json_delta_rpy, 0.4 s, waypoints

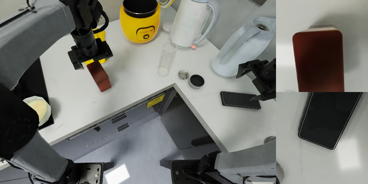R 274 -410 142, 5 -2 -100, -98 -20 -5, 92. L 394 163 151, 21 12 -97, 45 -89 -1, 92. Camera 53 0 549, 46 -2 -89, -2 -100 1

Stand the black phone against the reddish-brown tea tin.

{"right": {"position": {"x": 5.9, "y": -29.3, "z": -17.5}, "rotation": {"roll": 0.9, "pitch": 1.9, "yaw": -14.3}}, "left": {"position": {"x": -0.2, "y": 0.2, "z": -0.1}, "rotation": {"roll": 0.0, "pitch": 0.1, "yaw": -0.1}}}
